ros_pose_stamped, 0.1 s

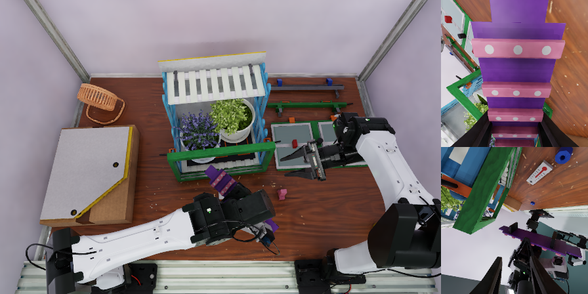R 258 -167 212, -7 91 -42, -87 -26 -43, 37. L 180 -41 184, 48 -26 -84, -57 63 -52, 54. Camera 9 11 875, 42 0 -91, -2 -100 -1
right_pose: {position: {x: 0.2581, y: -0.1670, z: 0.2118}, orientation: {x: -0.738, y: 0.406, z: 0.294, w: 0.452}}
right_gripper: {position: 0.0372}
left_pose: {position: {x: 0.1799, y: -0.0412, z: 0.1837}, orientation: {x: -0.366, y: 0.886, z: -0.221, w: 0.178}}
left_gripper: {position: 0.0540}

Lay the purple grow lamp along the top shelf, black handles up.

right_pose: {position: {x: 0.2224, y: -0.1492, z: 0.2220}, orientation: {x: -0.776, y: 0.387, z: 0.297, w: 0.400}}
right_gripper: {position: 0.0365}
left_pose: {position: {x: 0.1868, y: -0.0461, z: 0.2208}, orientation: {x: -0.304, y: 0.879, z: -0.293, w: 0.220}}
left_gripper: {position: 0.0131}
